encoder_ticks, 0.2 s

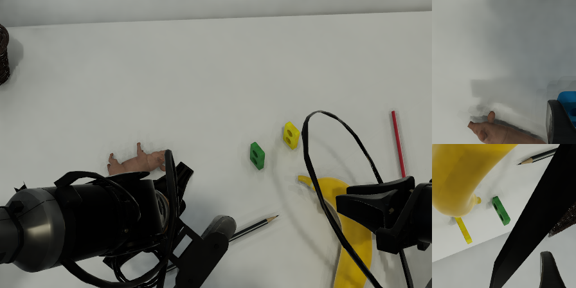R joints -2 70 -13 94 50 74, 214 -137 118, 44 72 -53, -60 68 42, 21. L joints -56 94 -41 32 33 51, 232 104 37, 37 7 -93, -75 61 -25, 25. Camera -2 5 587, 54 3 -84, 0 -100 -4
2027,2849,1902,3117,2618,2891,21,1416,3118,1578,2414,2420,2624,25

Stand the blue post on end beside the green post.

2027,2849,1902,3117,2618,2891,22,1498,3049,1646,2364,2191,2518,0
